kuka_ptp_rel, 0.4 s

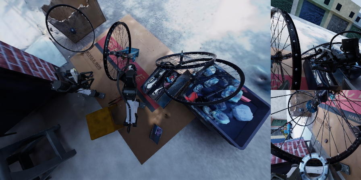R joints 9 57 86 -62 -42 58, 205 -116 404, 50 76 -40, -9 -42 -90, 38. L joints -89 44 72 -21 -41 -18, 118 48 492, 68 -73 8, -70 -61 38, 75. Camera 2 -359 1003, 16 15 -98, 23 -97 -11

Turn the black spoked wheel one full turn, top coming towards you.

R: PTP_REL {A1 -11.30, A2 1.96, A3 -1.20, A4 -3.78, A5 -0.02, A6 -23.69}
R: GRIP(27.3)
L: PTP_REL {A1 0.63, A2 5.95, A3 7.36, A4 -5.56, A5 -5.27, A6 0.51}
L: GRIP(76.4)
